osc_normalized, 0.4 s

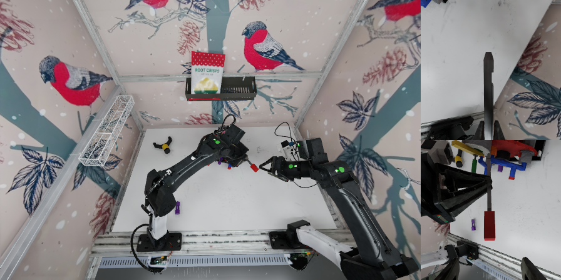R 207 -165 306, 38 63 -67, -1 -72 -69, 57. L 301 -101 252, 22 -61 -76, 45 -63 64, 7. Camera -124 54 897, 64 1 -77, -1 -100 -2

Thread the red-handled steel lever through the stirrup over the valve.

[0.001, 0.000, 0.000, 0.000, -0.004, 0.000, -0.25, -0.002, 0.011, -0.004, 0.006, 0.000, 0.000, 1.00]
